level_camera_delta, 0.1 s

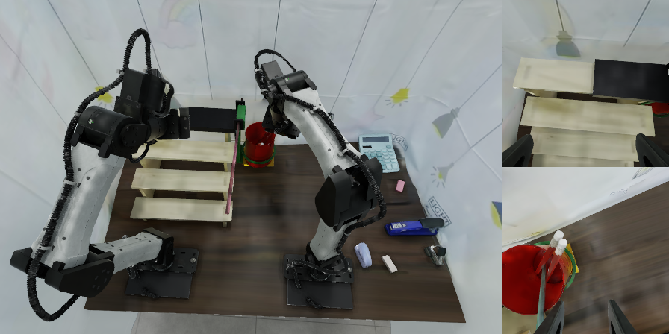R 96 625 497, 14 94 32, 93 -2 -35, 40. L -209 513 437, -2 71 70, 100 1 3, 93. Camera 855, 0 86 51, 100 0 0

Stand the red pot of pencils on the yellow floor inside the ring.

R557462464515485496530 L500500500500500500501
